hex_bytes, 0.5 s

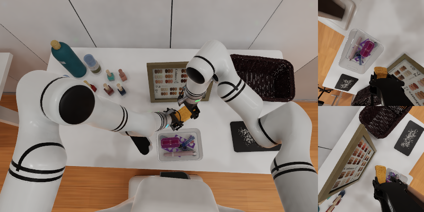R 86 684 210, 0 100 0, 56 0 -83, 61. L 49 742 187, 39 88 27, -56 0 83, 39. Camera 850, -3 95 31, 100 3 0

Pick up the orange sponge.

80B7EEA418008008000008028047FF800800800FFF
